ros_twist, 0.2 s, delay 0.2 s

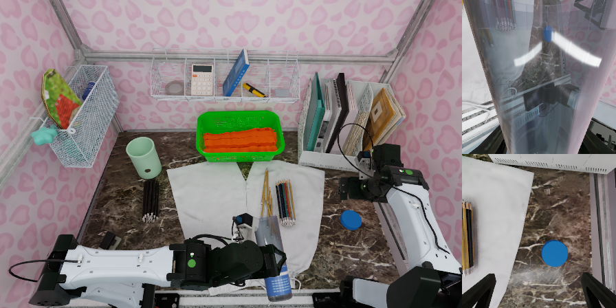R 287 -355 180, 41 -4 -91, -9 -100 0, 92. L 72 -62 219, 31 -74 -60, -13 -66 74, 67. Camera -128 40 876, 64 0 -77, 0 -100 -1

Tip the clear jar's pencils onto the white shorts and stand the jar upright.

right_twist: {linear: {x: 0.000, y: 0.000, z: 0.000}, angular: {x: 0.00, y: 0.00, z: 0.00}}
right_gripper: {position: 0.093}
left_twist: {linear: {x: 0.062, y: 0.096, z: -0.070}, angular: {x: 0.60, y: -1.10, z: 0.41}}
left_gripper: {position: 0.062}
